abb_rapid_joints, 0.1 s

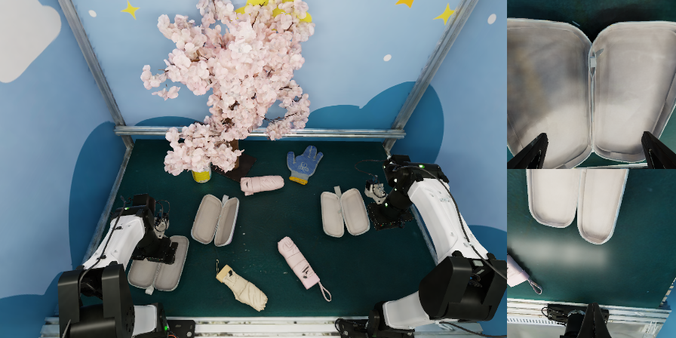R joints 0 85 79 -83 -1 -13, 248 -322 173, -1 0 -100, 15 -99 0, 0. L joints 9 78 46 -58 -1 17, 198 335 55, -1 0 -100, -12 -99 0, 89. Camera -122 67 891, 63 -3 -78, -1 -100 3
T_ROB_R: MoveAbsJ [0.0,85.3,78.7,-83.1,-0.7,-12.8], vmax, fine, tool0;
T_ROB_R: g_MoveTo 0.0;
T_ROB_L: MoveAbsJ [9.2,77.5,46.0,-58.4,-0.8,16.6], vmax, fine, tool0;
T_ROB_L: g_MoveTo 89.3;

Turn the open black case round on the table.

T_ROB_L: MoveAbsJ [8.7,80.0,42.5,-51.9,-0.7,16.2], vmax, fine, tool0;
T_ROB_L: g_MoveTo 90.0;
